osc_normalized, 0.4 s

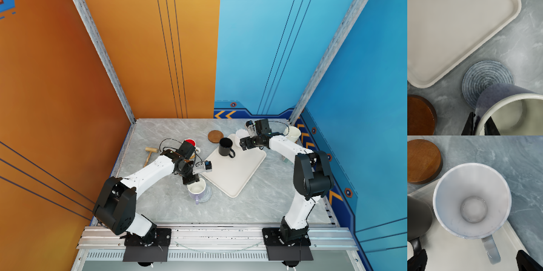R 467 -199 106, 55 20 -81, 33 -94 -1, 92. L 233 91 113, 4 -44 -90, -98 -18 4, 11. Camera -129 57 883, 64 0 -77, 0 -100 0

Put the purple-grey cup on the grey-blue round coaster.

[0.265, 0.098, -0.058, 0.001, -0.003, 0.026, -1.00, 0.010, -0.034, -0.079, -0.002, -0.012, 0.000, 1.00]
